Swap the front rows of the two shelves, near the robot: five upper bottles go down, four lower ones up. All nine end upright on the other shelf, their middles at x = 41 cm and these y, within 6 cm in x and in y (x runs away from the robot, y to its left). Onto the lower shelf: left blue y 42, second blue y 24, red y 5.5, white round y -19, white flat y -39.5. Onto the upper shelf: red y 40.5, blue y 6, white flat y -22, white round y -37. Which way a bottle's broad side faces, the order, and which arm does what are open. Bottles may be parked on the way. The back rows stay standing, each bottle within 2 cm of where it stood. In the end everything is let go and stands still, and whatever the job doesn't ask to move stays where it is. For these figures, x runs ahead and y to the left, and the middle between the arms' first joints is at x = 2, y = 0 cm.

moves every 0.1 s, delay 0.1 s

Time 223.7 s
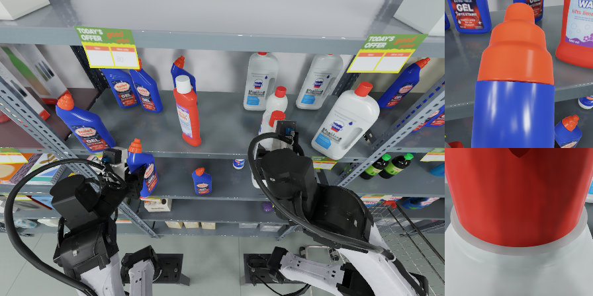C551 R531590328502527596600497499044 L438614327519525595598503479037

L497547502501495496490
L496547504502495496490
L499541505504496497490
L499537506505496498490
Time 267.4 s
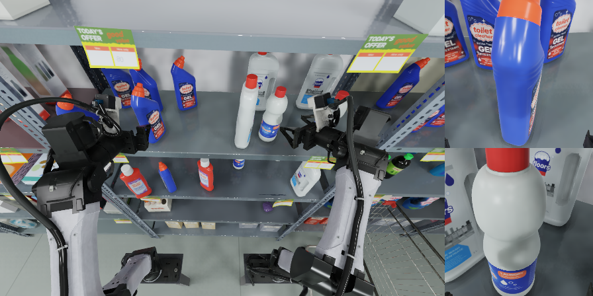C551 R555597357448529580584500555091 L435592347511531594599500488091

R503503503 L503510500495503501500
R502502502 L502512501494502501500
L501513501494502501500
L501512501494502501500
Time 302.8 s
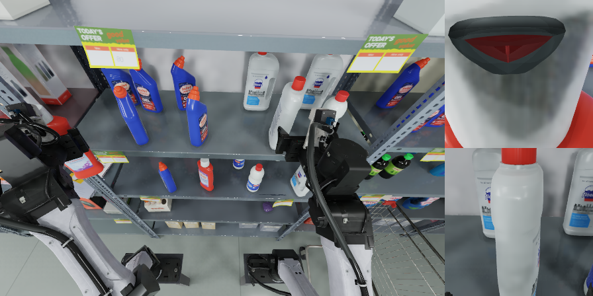C551 R552587342497510599600500503091 L392590333454527584588502547077

hold
L499503501
L498504502
L498504501
L498499506499501499490
L498495512499503499490
L498484527501507499490
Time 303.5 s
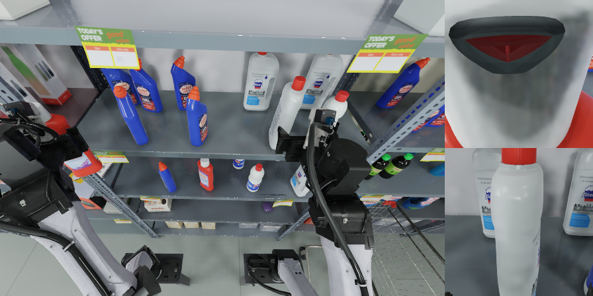C551 R552587342497510599600500503091 L392587333454525585588502547077

L500478540502511499490
L503481553503514499490
L504487559503515498490
L505496559502513498490
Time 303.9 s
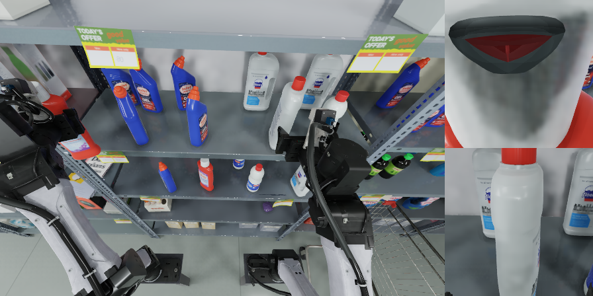C551 R552587342497510599600500503091 L390580346462522590592502538077

L505500557501512497490
L505502546500509497490
L505501537500507498490
L505503522501504499490
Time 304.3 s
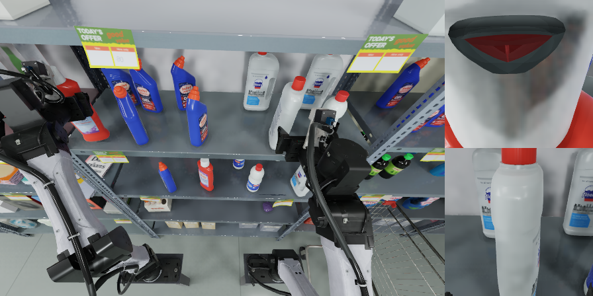C551 R552587342497510599600500503091 L389582364474524594596501527077

L505505513502503499490
L504510505
L504522503498501497490
L505525500497501497490
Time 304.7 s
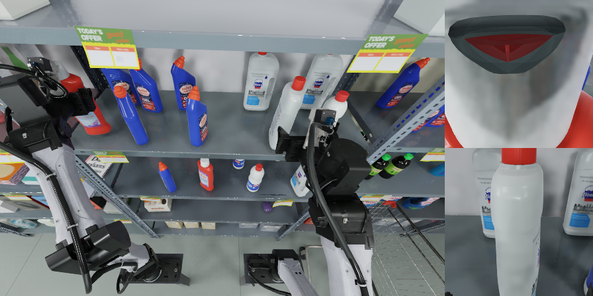C551 R552587342497510599600500503091 L389582369475521595597502525077

L507516498
L508505495
L509502494
L508502496
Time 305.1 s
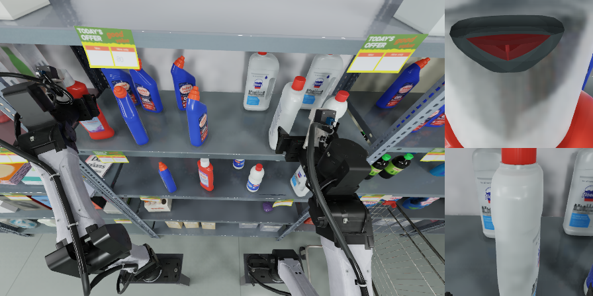C551 R552587342497510599600500503091 L388587370476522594597501525077

L507503496
L507503496
L507503496
L506502497
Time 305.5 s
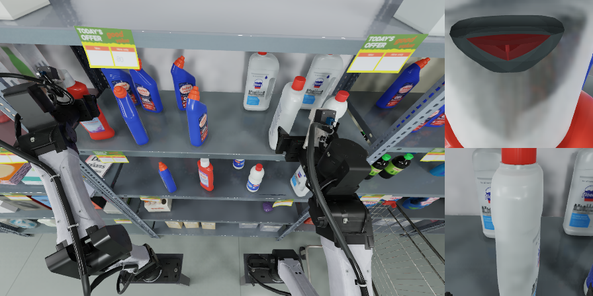C551 R552587342497510599600500503091 L389587369476522595597501524077

L503502499
L501502500
L500502500
L500502500
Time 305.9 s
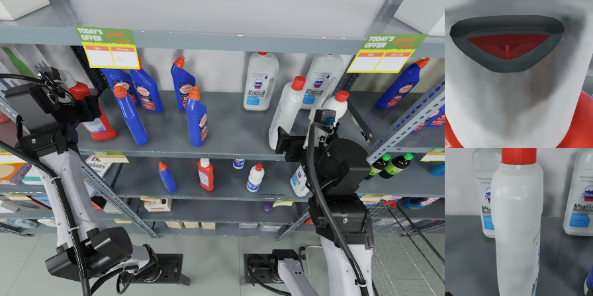C551 R552587342497510599600500503091 L390587369477522595597500524077

hold
L499502500
L499502500499500499515
L499502500499500499515
L499501499499500499513
L498508502
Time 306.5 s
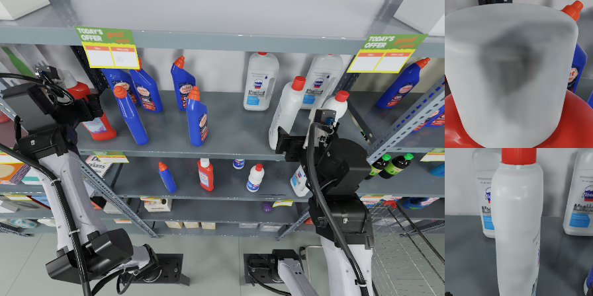C551 R552587342497510599600500503091 L391585367477520595597501524090

L496513500496500498500
L497513495496500498500
L500513484496500498500
L502515474496500498500
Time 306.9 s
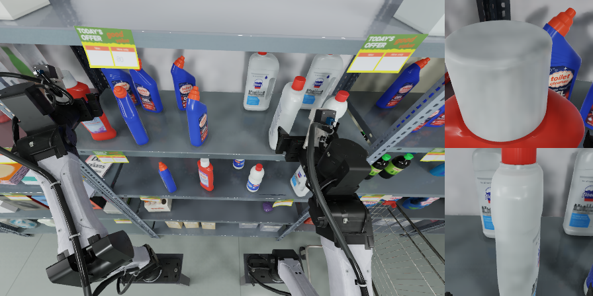C551 R552587342497510599600500503091 L393583366477518596597501523091

L503518472495499498500
L505521476494500497500
L516527477491501497500
L525531475489501497500
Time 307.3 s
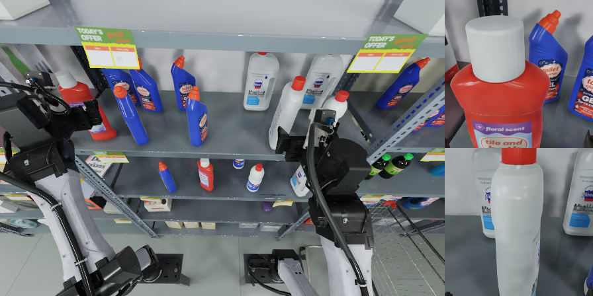C551 R552587342497510599600500503091 L398582355478517596597501523091

L540532476488501497500
L551530478488501499500
L549531488487497499500
L542533496487493499500
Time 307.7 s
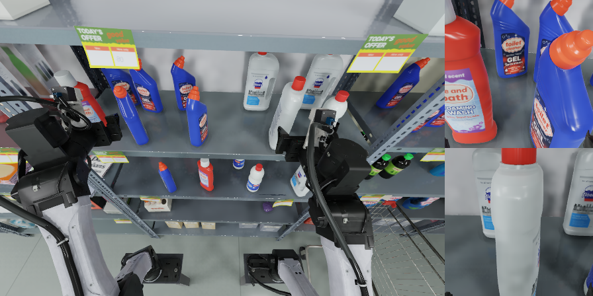C551 R552587342497510599600500503091 L418585346487523596599500513091

L522533505487489499500
L505533508488486499500
L492527508490487500500
L488526508491489501500
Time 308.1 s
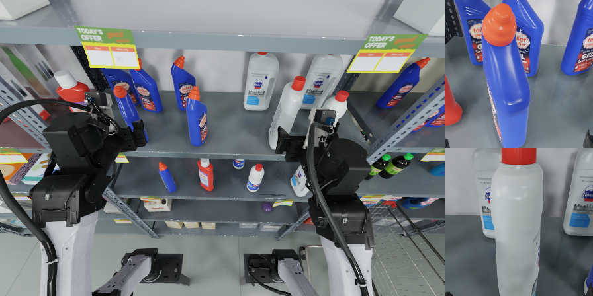C551 R552587342497510599600500503091 L431588344488528595599498513091

L489524509491492501500
L492524509491494501500
L494523510491496501500
L494522509492496502500
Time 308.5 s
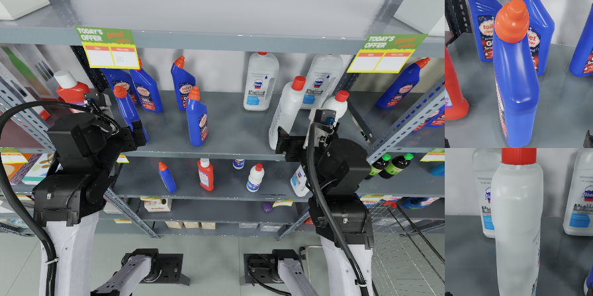C551 R552587342497510599600500503091 L430589344483529594598498518091

L496518507494497502500
L497513506495498501500
L498507503
hold
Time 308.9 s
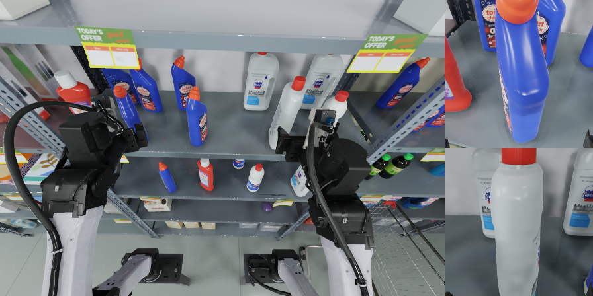C551 R552587342497510599600500503092 L429594346480535592598500521091

L500498499
L500498498
L500498498
L500498498
L500498498
L500498499
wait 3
L500499506
L500498512
L498498528
L496496541
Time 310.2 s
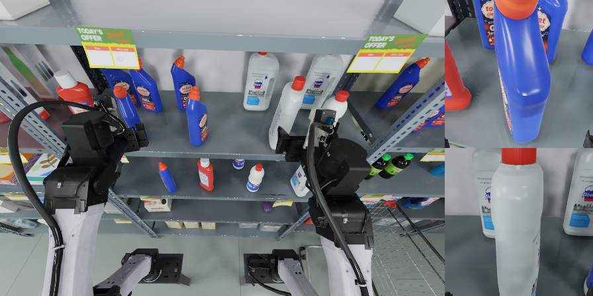C551 R552587342497510599600500503092 L428595347480536591598500521091

L494495546
L494496542
L496491533503502500500
L497487527504503501500
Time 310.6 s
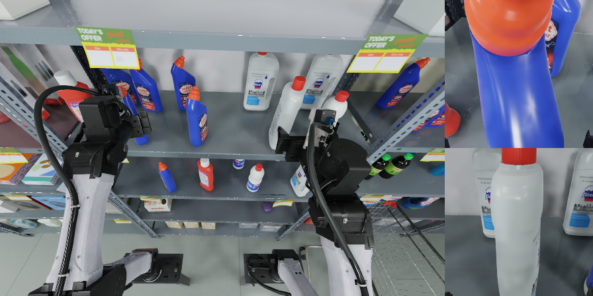C551 R552587342497510599600500503092 L426598362479539590597500523091

L498488522504503501500
L498490519503503501500
L499491513502502501500
L500490508503502501500
